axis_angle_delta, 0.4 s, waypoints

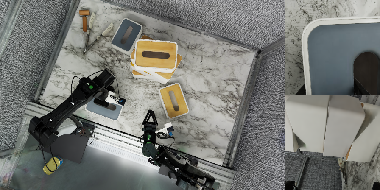R 200 -67 171, 97 25 -3, 1 -14 -99, 93. L 203 154 138, -7 -29 -96, -100 5 6, 50. Camera 167 -29 1199, 10 3 -99, 31 -95 0

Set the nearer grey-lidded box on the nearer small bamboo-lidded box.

right position: -5.4 3.3 -0.6; rotation: 0.46 0.08 0.88 11.0; gripper: 9.4
left position: 0.5 -3.2 3.3; rotation: -0.25 -0.28 0.93 9.2; gripper: 3.2
